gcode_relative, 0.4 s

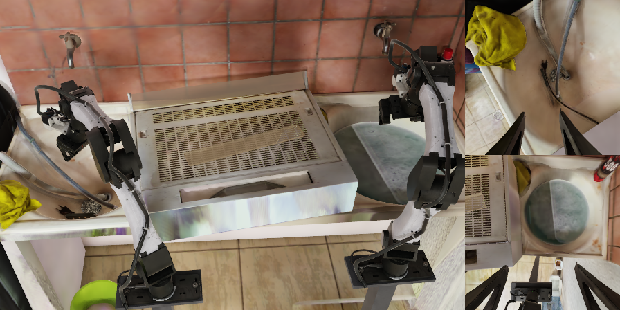R 270 -353 304, 46 -1 -89, 1 -100 1, 92. L 400 562 151, 16 39 -91, 86 -50 -6, 45. Camera -694 178 1149, 72 -6 -69, -10 -100 -1

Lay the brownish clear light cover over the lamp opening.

T2 G91 G1 X-2.9 Y-74.0 Z43.8 A0.5 B-1.7 C-24.1 S58.0
